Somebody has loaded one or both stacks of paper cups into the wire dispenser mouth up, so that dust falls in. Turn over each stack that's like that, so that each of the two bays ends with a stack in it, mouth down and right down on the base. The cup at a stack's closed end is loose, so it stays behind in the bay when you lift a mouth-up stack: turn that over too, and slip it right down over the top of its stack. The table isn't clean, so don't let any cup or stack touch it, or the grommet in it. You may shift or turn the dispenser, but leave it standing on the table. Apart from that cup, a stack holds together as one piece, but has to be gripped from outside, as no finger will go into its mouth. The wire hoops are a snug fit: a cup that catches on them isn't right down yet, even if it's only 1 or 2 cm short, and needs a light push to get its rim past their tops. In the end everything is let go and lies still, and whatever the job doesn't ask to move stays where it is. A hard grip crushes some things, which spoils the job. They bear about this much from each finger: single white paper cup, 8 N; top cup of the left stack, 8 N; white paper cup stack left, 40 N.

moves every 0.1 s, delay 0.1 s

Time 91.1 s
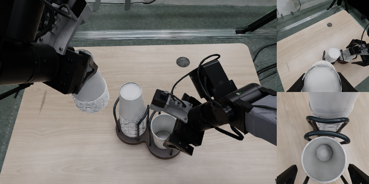C555 R517654327448583520535500594091 L474592332537572559585499448050

R491499515503505501500
R494497513503504501500
R496496513503504501500
R496495513504504501500
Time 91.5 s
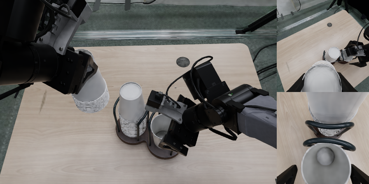C555 R515655327448583519536501593091 L474592332537572559585499448050

R496495513504503501500
R496495513504503501500
R497495514504503501500
R497495514504503501500
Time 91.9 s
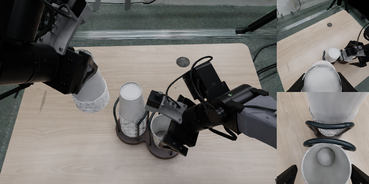C555 R514655327448583519536501593091 L474592332537572559585499448050

R497496513504503501495
R498498510503503501495
R500499506502502500491
R500500503501501500491
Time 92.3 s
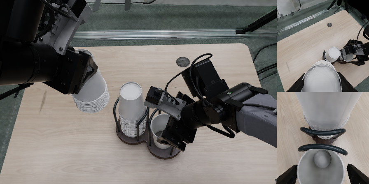C555 R514654330448582523538499592085 L474592332537572559585499448050

R501500501501500500491
R501500500500500500494
hold
hold
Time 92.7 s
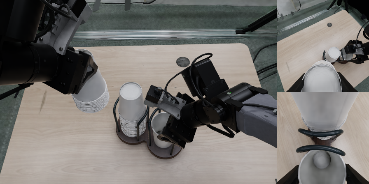C555 R514654331448582524539498592076 L474592332537572559585499448050

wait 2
R502500498499500499500
R504501496498500498500
R505499499499502498500
R506496501500504498500
R506493500500505497500
R507490499499506497500
R506485498499505498500
R503480496498502500500
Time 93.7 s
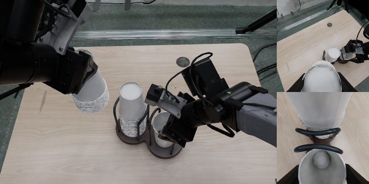C555 R515654331450583525542498591075 L474592332537572559585499448050

R502477495
R501475495
R502477494
R502479494
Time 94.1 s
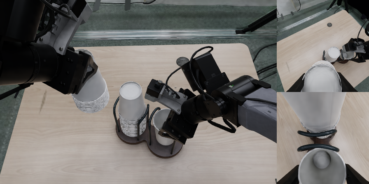C555 R515650332451584524543499590075 L474592332537572559585499448050

R500480496501500502500
R499481498503500503500
R499482498503500503500
R499483498503500503500
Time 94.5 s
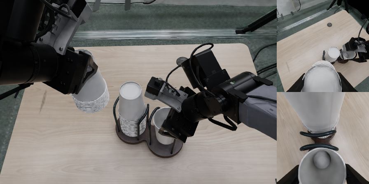C555 R515649332451584524543500590075 L474592332537572559585499448050

R499483498503500503500
R499483498503500503500
R499483498503500503500
R499483498503500503500
R499485498503500502500
R498487499503499502500
R497488500502499502500
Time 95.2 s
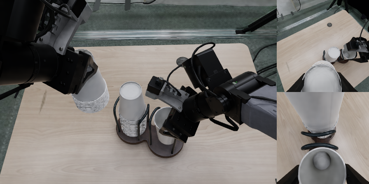C555 R515647331451584525544499590075 L474592332537572559585499448050

R497494500
R498506498
R500512496497499499500
R500512496497499499500
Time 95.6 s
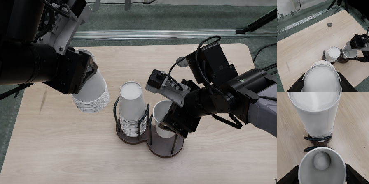C555 R514641332449581529544496590075 L474592332537572559585499448050

R500512496497499499500
R500512496497499499500
R501511496497499499500
R501509498
R500507499
R500505500
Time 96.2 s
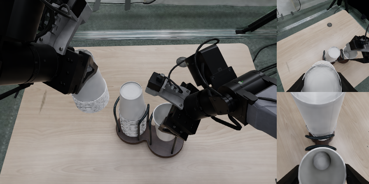C555 R514643331449582527543497590075 L474592332537572559585499448050

R500502501
hold
hold
R500498502
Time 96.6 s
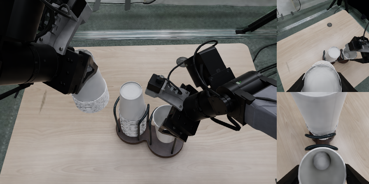C555 R514644331449582526543498590075 L474592332537572559585499448050

R500498501
R500498501
R501495499499500499500
R503492497
R503479497
R503467497
R502455498
R503453496
R506456492496501497500
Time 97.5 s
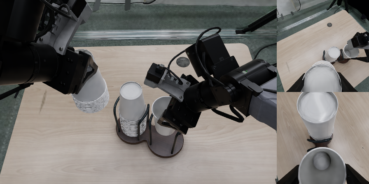C555 R514634333448581528543497590075 L474592332537572559585499448050

R507461490495501496500
R509471488490504498500
R512478486486507500500
R523485488475516507500
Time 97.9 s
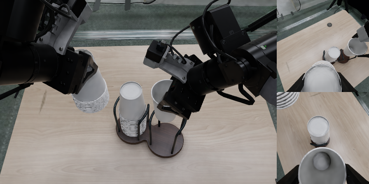C555 R513620333447580529544497590075 L474592332537572559585499448050

R532486491467524513500 L500500501501499501500
R545483496458534524500 L510500501
R550478496453538532500 L520500502
R548471496455538543500 L535501501500498502500
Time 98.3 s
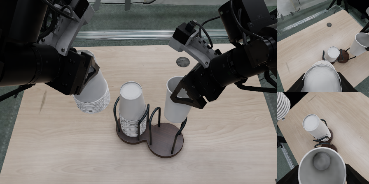C555 R524616335440577522562527574075 L476592331537572559585500447050

R546466495460538550500 L544503502499496502500
R543460492466536557500 L550503502499495502500
R541450495475536561500 L549505502498493502500
R537448497484532559500 L546506502498491502500
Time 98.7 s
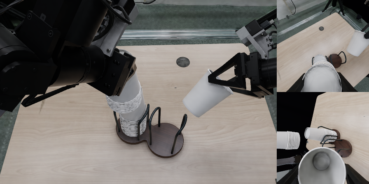C555 R543614336420553529559578522075 L495592331539571559583501444050

R534448500491528555500 L545507501498490503500
R527450505499522544500 L539511503499489502500
R526455508502520535500 L534516505500488500500
R520461504503514525500 L515542505499488502500
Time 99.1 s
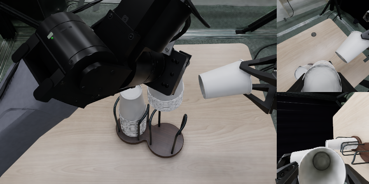C555 R552609336416519550521598497075 L515592330540569561584499446050

R513465499503508517500 L503560505499488502500
R506468497505503510500 L495562504499491502500
R502475496505501505500 L494539502502493498500
R502484495504502502500 L498502504506495492500
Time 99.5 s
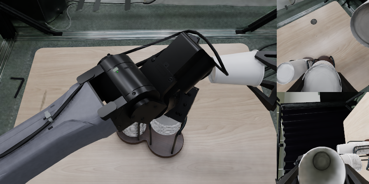C555 R556604337418505557503600496075 L517617330528577557587505452050

R503489496503502501500 L498482503507496491500
R503491496502502500500 L498482502505497493500
R503492496502502500500 L496488500503497496500
R502493496 L493492498502497498500
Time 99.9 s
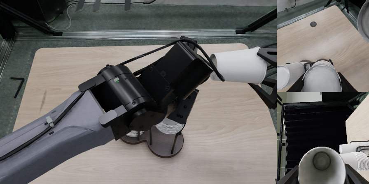C555 R556602336418504557502600497075 L519616331531573561588501453050

R501496498 L492493498501498499500
L492493498
R502502501 L493495499
R502502502 L495500500
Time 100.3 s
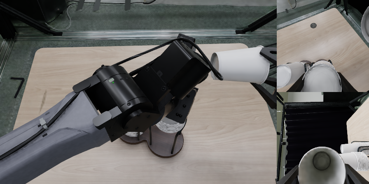C555 R556600335418503558502600499075 L518614330532572562589500454050

R501501502 L496503500
L498505501
L498503501
L499503500
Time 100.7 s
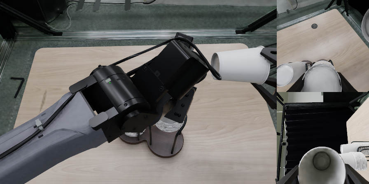C555 R556600335419503558502600498075 L517614330532571562589500455050

L499503500
L499503500
L499503500
L499503500
L499503500
L499502500
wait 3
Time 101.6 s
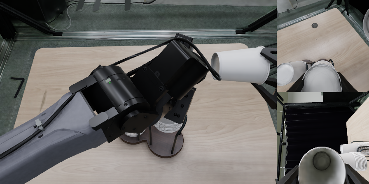C555 R556600335419503558502600498075 L517614330531572562589501455050

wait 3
L502501501
L503502502
L505503505
L506503507499501500500
L508502509500500499500
L509501511502500497500
L507504509502500497500
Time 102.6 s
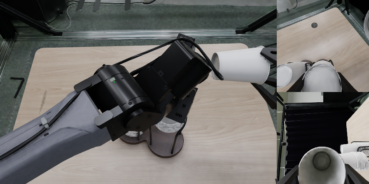C555 R556601335419503558502600498075 L518615331531572562589501455050

L506507509502500497500
L505513508502500498500
L504515507
L504511506502500497500
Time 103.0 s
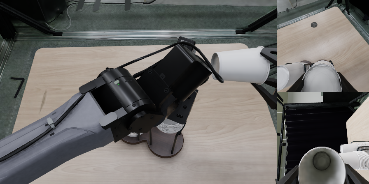C555 R557601336419503558502600498075 L518618332531572562589501455050

L503510505502500497500
L502509502500501498500
L502503501500501498500
L503496502501501497500
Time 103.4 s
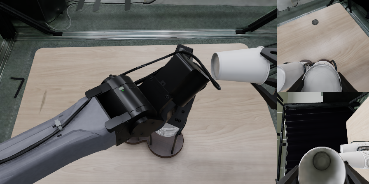C555 R557601336419503558502600498075 L518623332529573562590503456050

L503496502501501497500
L503496502501501497500
L503496502501501497500
L503495502501501497500
L503496501501501497500
L503496501501501497500
L502497500
